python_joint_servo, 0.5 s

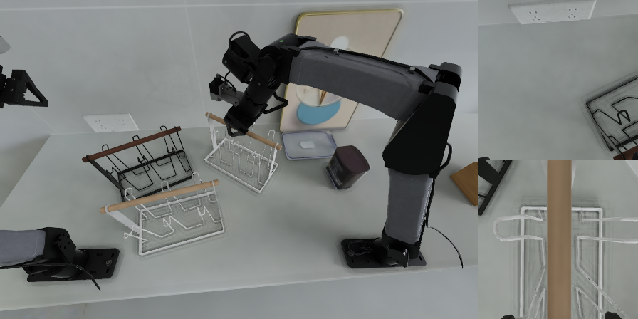R joints 49 119 116 -63 -2 -8, 320 -23 179, 23 33 -91, 83 -55 1, 58. L joints 13 76 99 -85 7 12, 272 447 311, 46 1 -89, 0 -100 0, 92. Camera -87 -14 568, 59 -2 -81, -4 -100 0
right.servo_j([0.852, 2.069, 2.028, -1.103, -0.036, -0.133])
right.gripper.move(0.058)
left.servo_j([0.230, 1.329, 1.726, -1.482, 0.115, 0.203])
left.gripper.move(0.092)

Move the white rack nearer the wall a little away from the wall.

right.servo_j([0.852, 2.070, 1.977, -1.018, -0.032, -0.135])
right.gripper.move(0.048)
